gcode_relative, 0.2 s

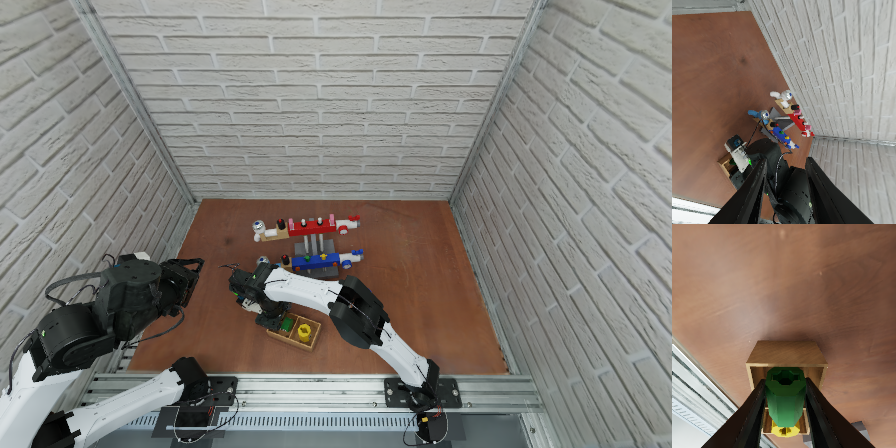R 176 104 58, -1 -1 -100, 94 -33 0, 36. L 178 243 346, 84 -15 -52, 41 -45 79, 38. Camera -140 -73 889, 64 1 -77, 1 -100 0

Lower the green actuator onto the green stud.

T1 G91 G1 X2.6 Y4.4 Z10.8 A1.1 B-0.7 C0.0 S0.6
T2 G91 G1 X0.0 Y0.0 Z0.0 A0.0 B0.0 C0.0 S38.6
